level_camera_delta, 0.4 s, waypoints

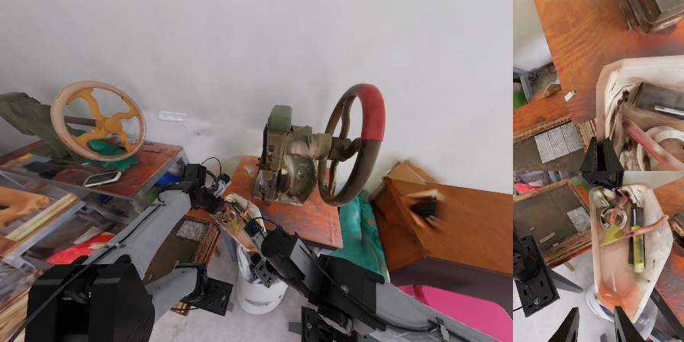R -2 455 145, -54 69 49, 68 1 73, 34. L -157 515 346, 23 86 45, 82 8 -56, 7. Camera 644, 0 69 72, 100 0 0

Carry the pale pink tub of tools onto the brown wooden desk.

R484520498500501499499 L525528480490507494493
